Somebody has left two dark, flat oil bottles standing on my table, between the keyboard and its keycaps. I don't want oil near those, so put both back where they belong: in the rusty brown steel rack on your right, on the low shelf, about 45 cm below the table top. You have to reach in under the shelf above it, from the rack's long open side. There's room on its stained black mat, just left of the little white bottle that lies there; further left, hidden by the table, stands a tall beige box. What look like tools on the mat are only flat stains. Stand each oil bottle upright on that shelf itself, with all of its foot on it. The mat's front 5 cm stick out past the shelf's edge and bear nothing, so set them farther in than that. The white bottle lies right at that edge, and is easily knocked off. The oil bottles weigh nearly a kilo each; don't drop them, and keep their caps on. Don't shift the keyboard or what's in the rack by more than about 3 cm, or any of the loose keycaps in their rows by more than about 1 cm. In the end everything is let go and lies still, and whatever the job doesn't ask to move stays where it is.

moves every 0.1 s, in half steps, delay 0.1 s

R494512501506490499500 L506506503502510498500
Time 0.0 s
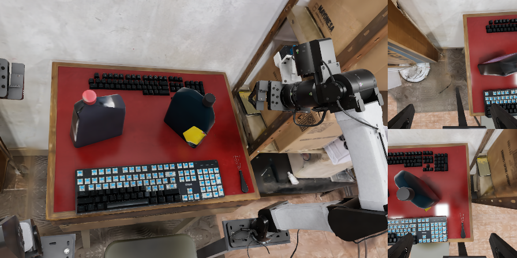C556 R590635362493587549599501513095 L438636343492589546599502514095

R486524502510482497500 L513512507506522497500
R474540503520466500500 L526524515510540497500
R460542507531454507500 L535524520518554498500
R449548510540444514500 L543522527526566497500
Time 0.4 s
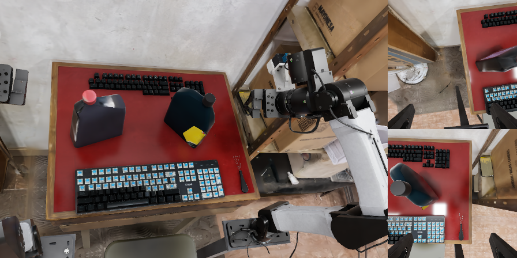C556 R589643361490587549598499521095 L440641343499590544600500504095

R436546517546438519500 L550522533532574496500
R431544526551436524500 L554524536538580494500
R427538529552438528500 L559526538539582491500
R429528530550442531500 L563526537543582487500
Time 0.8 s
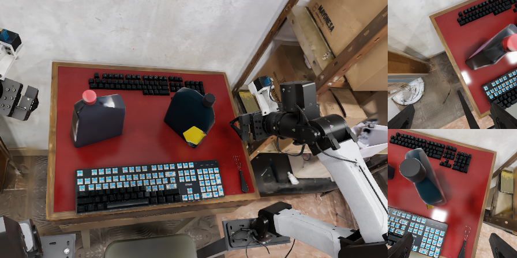C556 R583657359470579554588501547095 L446649345518586548596496471095

R429516528548446531500 L567524537545582485500
R436504525544454529500 L566530535544578479500
R444500521539460528500 L566534535541576475500
R454490517535466524500 L562532529539566471500
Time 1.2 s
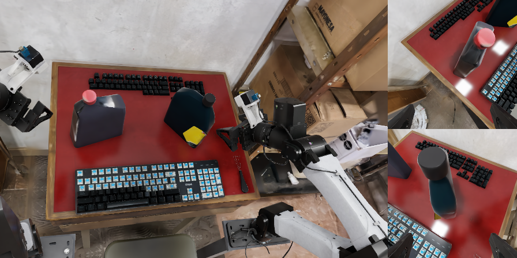C556 R576668360450566555576503565095 L455657349543576548578495438095

R461484514531472521500 L560524527537560472500
R471476511524480515500 L555516522535550472500
R479476508517488512500 L552512518531542472500
R487480506513492509500 L546508513525534475500
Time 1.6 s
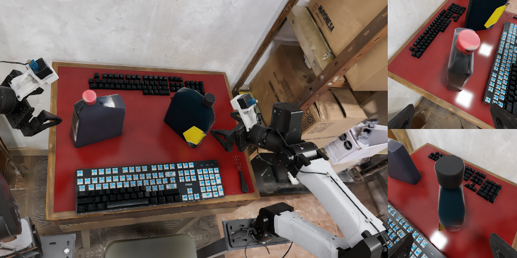C556 R571668362439556555568501574095 L461665353563565543559496419095

R492488503509494505500 L541504509520528478500
R494492501506496503500 L531494505516518482500
R494492501506496503500 L522490499510512485500
R496494500504498504500 L518488498507508487500
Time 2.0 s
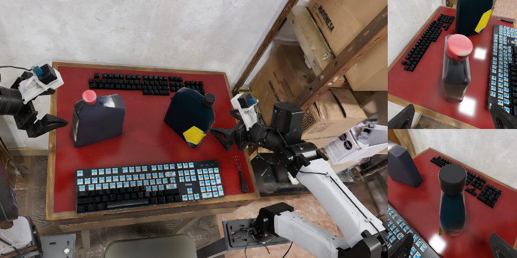C556 R570667362437553556566501575095 L465668354572557539549499413095

R496494500 L516488498505506487500
R498494500 L514490498503504488500
L514490496501502488500
L512492497499502490500
